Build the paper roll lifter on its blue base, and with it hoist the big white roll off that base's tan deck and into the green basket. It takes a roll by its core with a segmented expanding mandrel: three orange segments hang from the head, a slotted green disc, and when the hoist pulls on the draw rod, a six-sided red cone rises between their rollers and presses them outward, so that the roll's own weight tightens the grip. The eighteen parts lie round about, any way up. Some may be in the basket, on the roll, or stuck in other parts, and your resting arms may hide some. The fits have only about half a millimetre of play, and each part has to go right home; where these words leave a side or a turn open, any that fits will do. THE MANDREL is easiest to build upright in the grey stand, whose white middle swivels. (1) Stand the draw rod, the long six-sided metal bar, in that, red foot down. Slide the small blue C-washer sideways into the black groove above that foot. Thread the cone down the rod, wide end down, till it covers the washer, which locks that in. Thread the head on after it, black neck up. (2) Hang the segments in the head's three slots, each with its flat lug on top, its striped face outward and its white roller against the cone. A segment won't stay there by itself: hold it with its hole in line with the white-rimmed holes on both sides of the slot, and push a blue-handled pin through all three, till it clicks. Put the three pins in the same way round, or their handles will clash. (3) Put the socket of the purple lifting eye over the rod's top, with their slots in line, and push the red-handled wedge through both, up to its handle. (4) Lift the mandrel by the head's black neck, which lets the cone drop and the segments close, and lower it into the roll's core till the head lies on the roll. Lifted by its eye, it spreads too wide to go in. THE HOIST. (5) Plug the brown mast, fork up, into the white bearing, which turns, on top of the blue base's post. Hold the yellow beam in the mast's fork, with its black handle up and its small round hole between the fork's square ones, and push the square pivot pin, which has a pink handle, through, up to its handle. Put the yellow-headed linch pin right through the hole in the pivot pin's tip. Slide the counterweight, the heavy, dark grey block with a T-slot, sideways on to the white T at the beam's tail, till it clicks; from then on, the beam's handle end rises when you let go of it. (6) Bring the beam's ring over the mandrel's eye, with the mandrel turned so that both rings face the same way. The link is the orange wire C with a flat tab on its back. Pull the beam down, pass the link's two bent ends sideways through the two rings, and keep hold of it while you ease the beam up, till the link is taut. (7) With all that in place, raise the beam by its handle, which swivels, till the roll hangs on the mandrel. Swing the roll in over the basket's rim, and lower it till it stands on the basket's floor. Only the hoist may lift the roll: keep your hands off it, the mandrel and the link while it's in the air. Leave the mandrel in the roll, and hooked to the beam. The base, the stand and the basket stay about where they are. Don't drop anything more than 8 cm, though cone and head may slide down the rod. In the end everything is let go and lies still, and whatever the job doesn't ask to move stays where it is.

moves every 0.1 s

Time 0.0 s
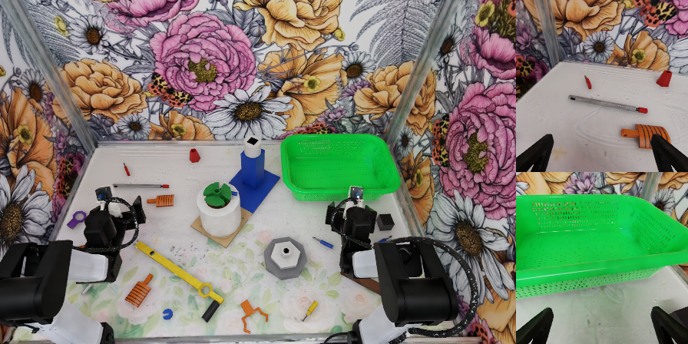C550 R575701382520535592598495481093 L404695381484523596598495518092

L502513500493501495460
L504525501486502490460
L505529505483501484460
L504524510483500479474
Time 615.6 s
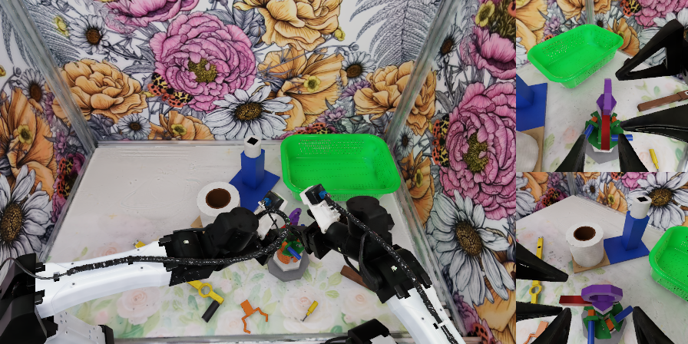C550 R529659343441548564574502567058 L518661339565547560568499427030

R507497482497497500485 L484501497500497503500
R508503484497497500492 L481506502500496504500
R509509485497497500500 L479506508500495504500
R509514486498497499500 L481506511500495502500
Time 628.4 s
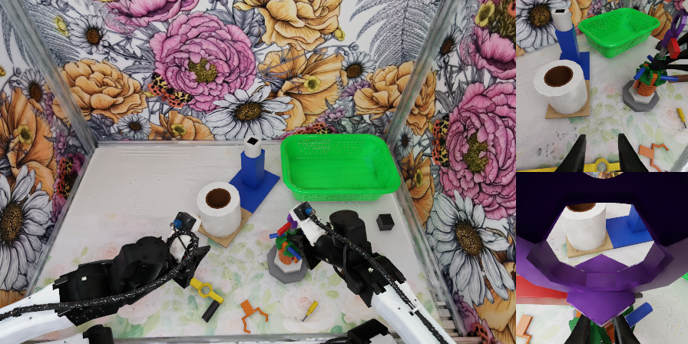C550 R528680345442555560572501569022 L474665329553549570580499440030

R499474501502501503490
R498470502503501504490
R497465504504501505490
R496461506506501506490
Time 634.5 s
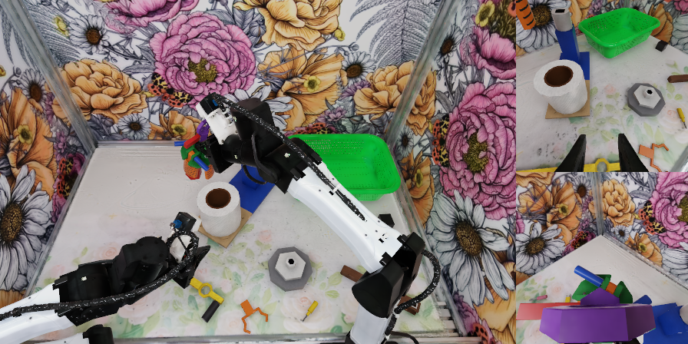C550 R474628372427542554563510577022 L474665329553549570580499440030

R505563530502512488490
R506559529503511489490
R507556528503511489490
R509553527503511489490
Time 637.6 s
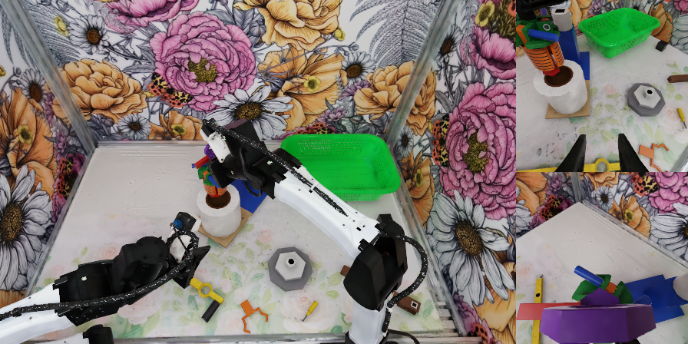C550 R477651379443560557572501570022 L474665329553549570580499440030

R508503492490500492490
R506501493492500493490
R505499494493500494490
R504497496494500496490
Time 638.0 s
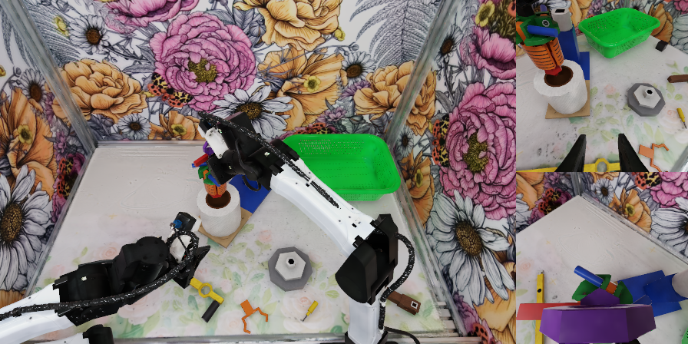C550 R477650379446564555572501570022 L474665329553549570580499440030

R502496498496500497490
R503499497496500497490
R504503496496500497490
R505504495496500497490
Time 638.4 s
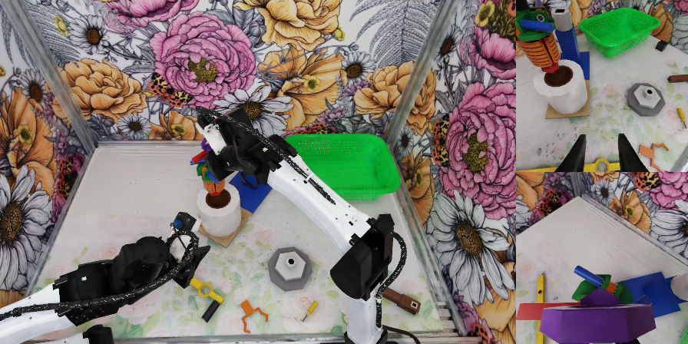C550 R476649380446564554572501570022 L474665329553549570580499440030

R505504495496500497490
R505503495497500498490
R505503495497500498490
R504502496497500498490
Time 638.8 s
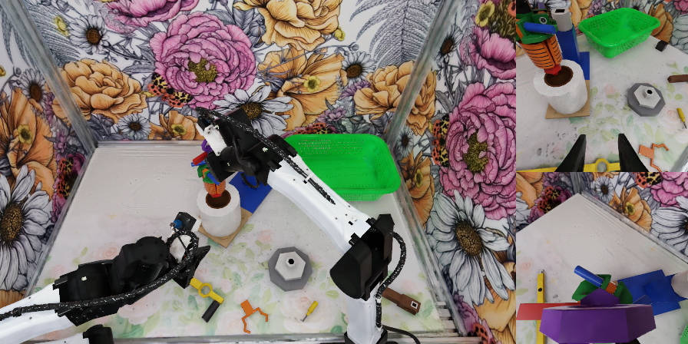C550 R476650379447566553572501570022 L474665329553549570580499440030

R504500496
R502499498
hold
hold
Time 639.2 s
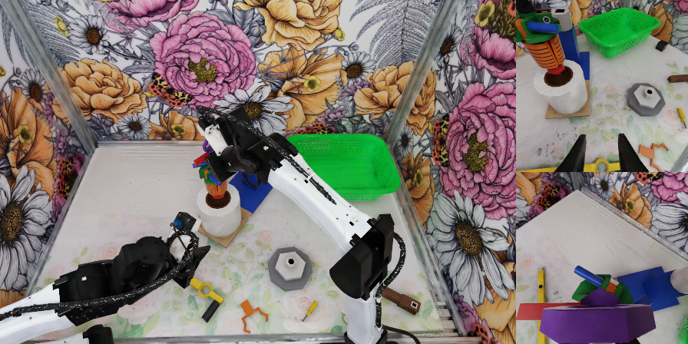C550 R477649379448567553572501570022 L474665329553549570580499440030

hold
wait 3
R496502501502499502490
R492504501504499503490
R492508501504499503490
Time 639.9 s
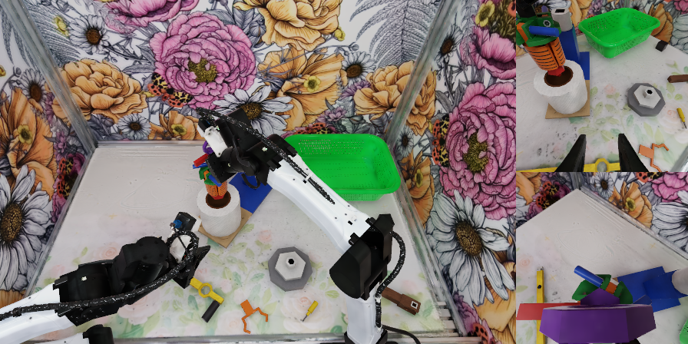C550 R477652379448568552572501570022 L474665329553549570580499440030

R494507500503499503490
R497501500504499504490
R497498500505499504490
R498498498505499504490
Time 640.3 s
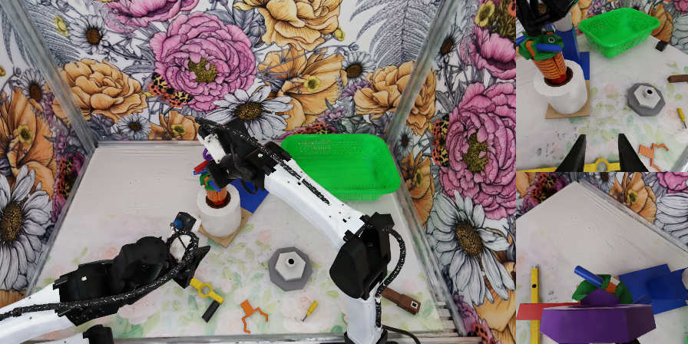C550 R476659380449569551572501570022 L474665329553549570580499440030

R499496497505499504490
R500493496505499504490
R501489495505499504490
R502486494505499504490
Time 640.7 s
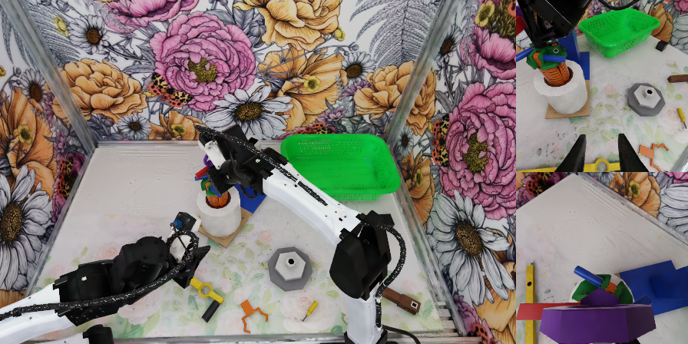C550 R476664380450570551572501570022 L474665329553549570580499440030

R502485494505499504490
R503486494504499504490
R502488493503499503490
R502487493503499503490
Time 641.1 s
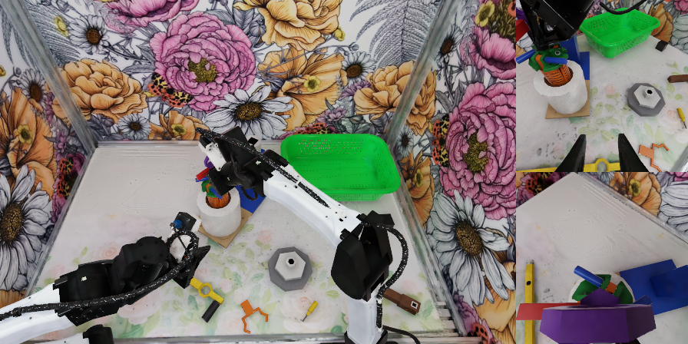C550 R476665380450570551572501570022 L474665329553549570580499440030

R501486493504499503490
R502486494504499503490
R502485494504499503490
R502483495504499504490
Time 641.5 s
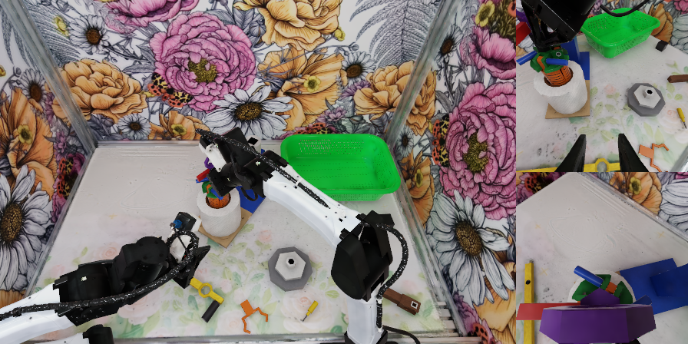C550 R476666380450571550572501570022 L474665329553549570580499440030

R501483494504499504490
R501483496504500503490
R499487498503500503490
R499495500
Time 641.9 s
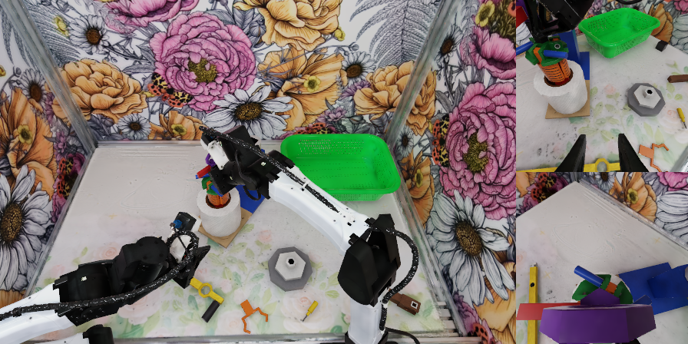C550 R477660379447567553572501570022 L474665329553549570580499440030

R498502500
R499506499
R499505499
R499504499
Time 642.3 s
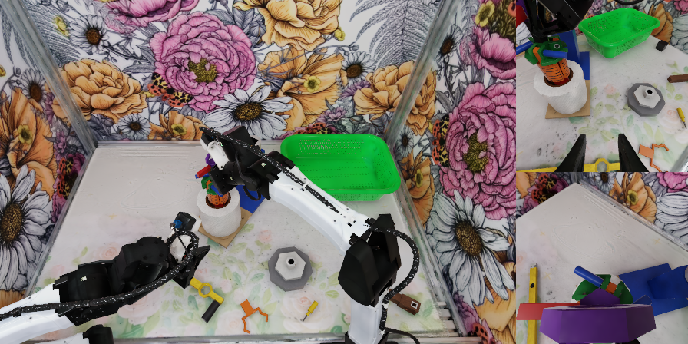C550 R477661379447566553572501570022 L474665329553549570580499440030

R499503500
R499502500
R500502500
R500502500
R500502500
R500502500
R500502500
R500502500
hold
R500502500
hold
R500502500
R499503500
R499504500
R499504501
R498505501
R498505501
R498506501
R498507501
R498507502
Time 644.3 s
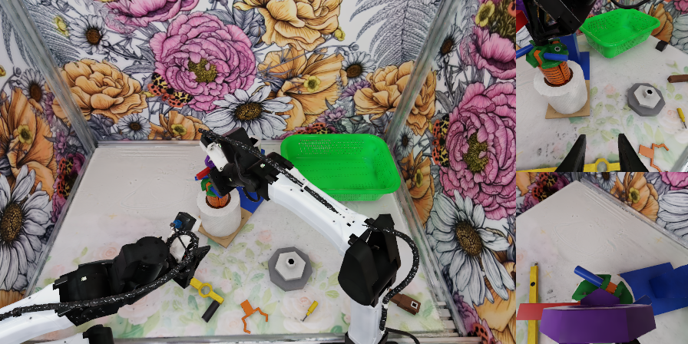C550 R477662378447567552571501570022 L474665329553549570580499440030

R497504504501500501490
R496501505502500502490
R496503505
R497506504
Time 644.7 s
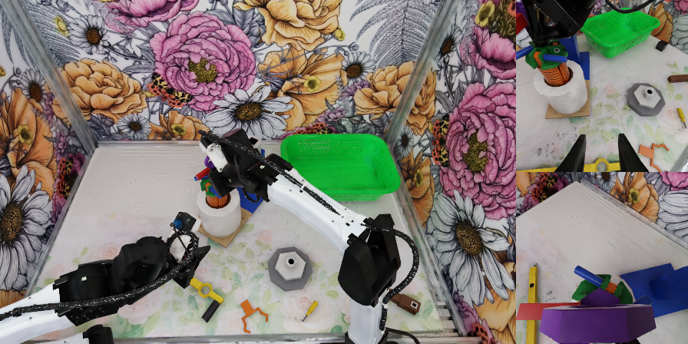C550 R476663379447566553571501570022 L474665329553549570580499440030

R498507503
R499506502
R498505503
R498503503
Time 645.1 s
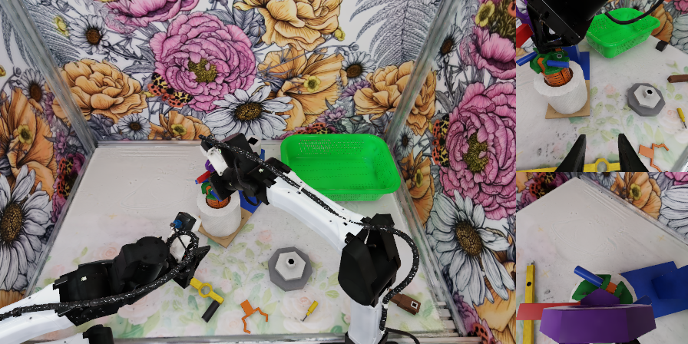C550 R477666378447567552571501570022 L474665329553549570580499440030

R498503503
R498503503
R498502502
R499502502
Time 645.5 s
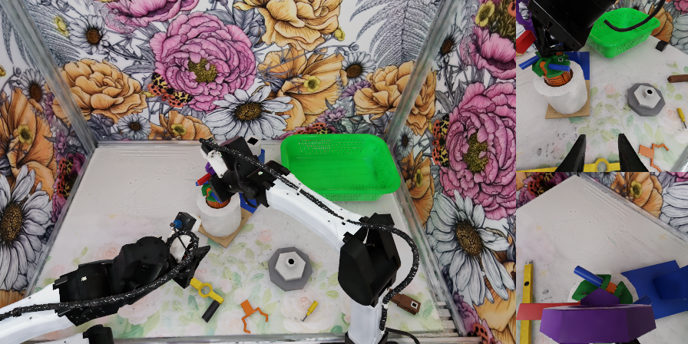C550 R476669379447567552571501570022 L474665329553549570580499440030

R499503502
R499501502
R499501502
R498500502
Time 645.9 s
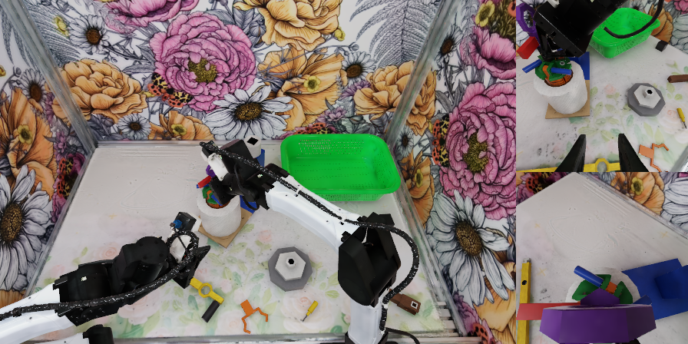C550 R477671379448567552571501570022 L474665329553549570580499440030

R498500503
R499501502
R499502502
R499501502
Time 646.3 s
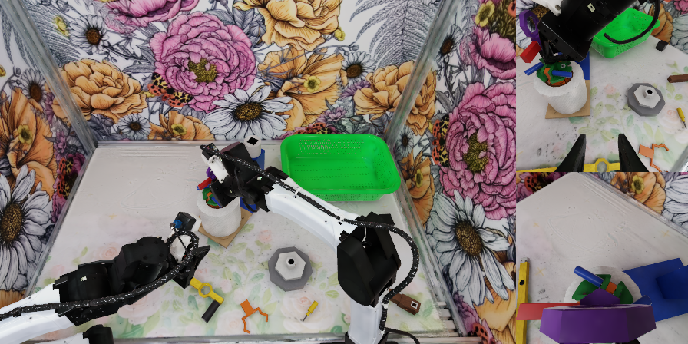C550 R476674379448567552571501570022 L474665329553549570580499440030

R499501502
R498500502
R498500502
R499501501
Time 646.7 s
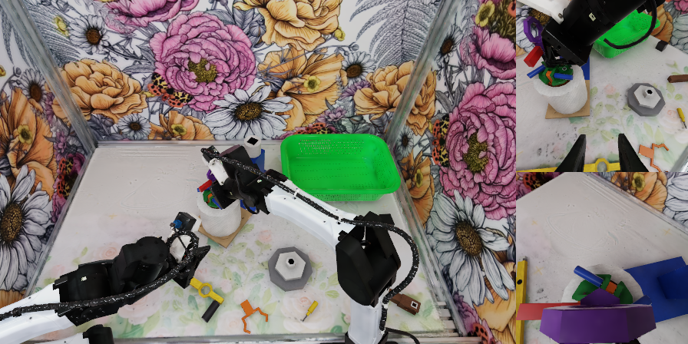C550 R476676379448567552571501570022 L474665329553549570580499440030

R500501501501500501490
R500502500
R500500501
R500501501
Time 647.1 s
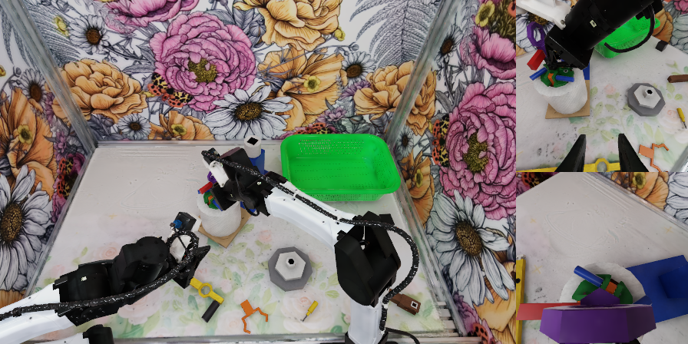C550 R477677378448568552571501570022 L474665329553549570580499440030

R500500501
R499500501
R500500501
R499500501
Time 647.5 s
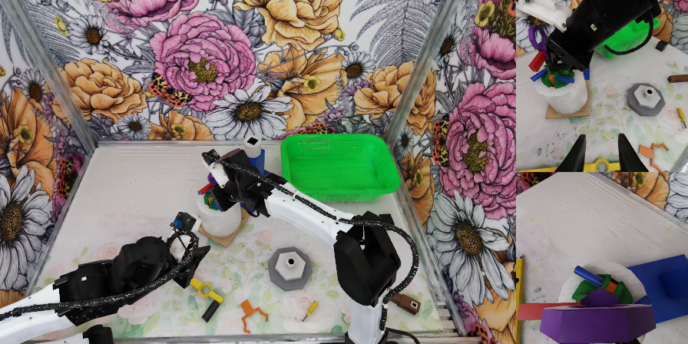C550 R477678378448567552571501570022 L474665329553549570580499440030

R499500501
R500502500500500500490
R501503500
R501503500
R501503500
R501503500
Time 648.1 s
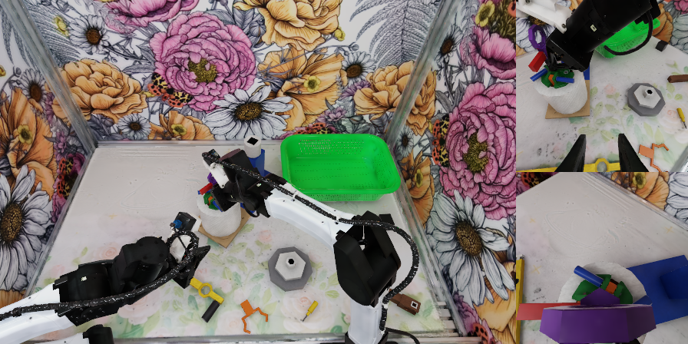C550 R477678379447567552571501570022 L474665329553549570580499440030

R501503500
R501503499
R501504499
R502504499
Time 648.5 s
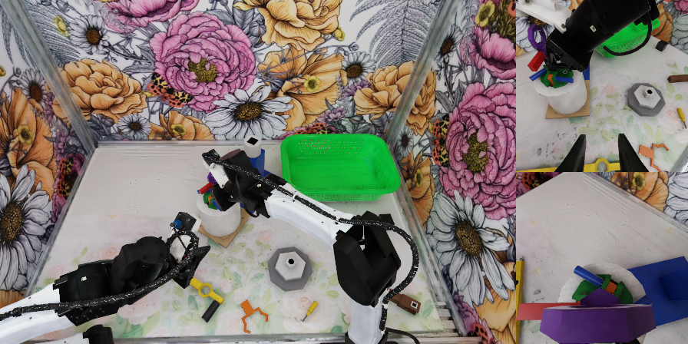C550 R476678379447566553571501570022 L474665329553549570580499440030

R502504499
R502503499
R502503499
R502504499
R502503499
R502503499
R502503498
R502503499
R502503499
R502503499
R501503498
R501503498
R501503498
R502503499
R501503499
R501503499
R501503498
R501503499
R501502499499500499526
R500500499500500500526
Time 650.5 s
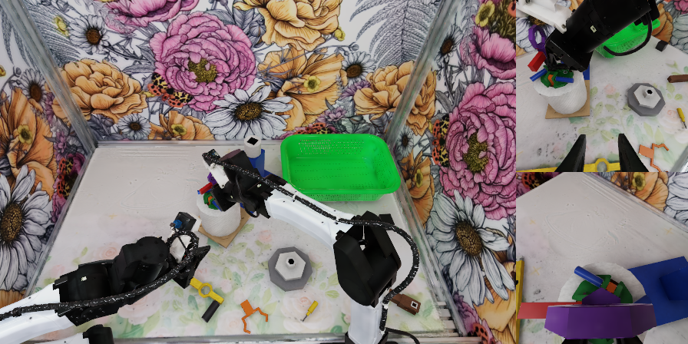C550 R476678379447566553571501570024 L474665329553549570580499440030

R500500499500500500522
R499498500
R498495501
R498495501
R498495501
R498495501
R498495501
R498495501
R498495501
R498495501
R498495501
R498495501
R498495501
R498495501
R498495501
R498495501
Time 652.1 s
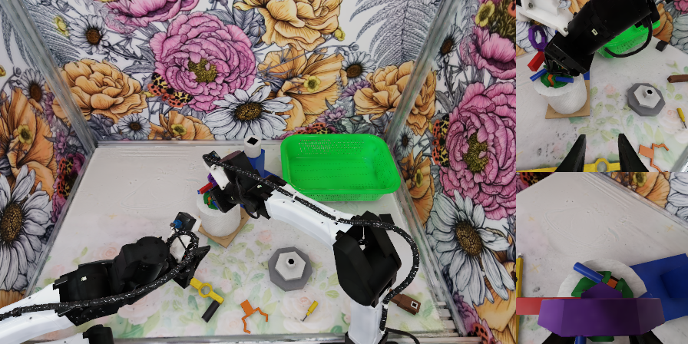C550 R477680378448567552571501570046 L474665329553549570580499440030

R498496501
R499496501
R499497501
R499498501
R499498501
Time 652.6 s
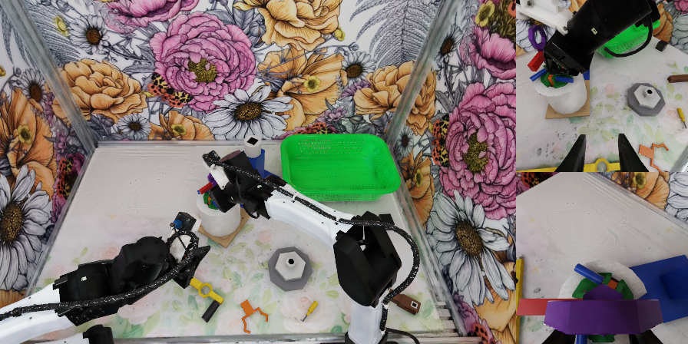C550 R477679378447567553571501570046 L474665329553549570580499440030

hold
hold
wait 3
R506499494498500499500
R511496487497500497500
